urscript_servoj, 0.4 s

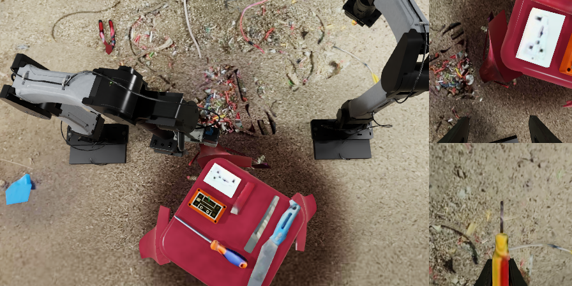R joints 1 89 68 -52 17 41, 336 -446 137, 28 -28 -92, -68 -73 2, 16. L joints -105 90 108 -84 1 0, -89 82 305, -12 -38 -92, -96 27 1, 61. Camera -255 21 1019, 21 0 -98, -2 -100 0
servoj([0.0091, 1.5576, 1.1863, -0.9049, 0.2886, 0.7098]) # right
rq_move(209) # right
servoj([-1.8378, 1.5664, 1.8775, -1.4710, 0.0130, -0.0017]) # left
rq_move(86) # left

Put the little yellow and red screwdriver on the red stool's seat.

servoj([0.1007, 1.3780, 1.1451, -0.9799, 0.2355, 0.5558]) # right
rq_move(255) # right
servoj([-1.7690, 1.4565, 1.7664, -1.4381, -0.0365, -0.0826]) # left
rq_move(69) # left
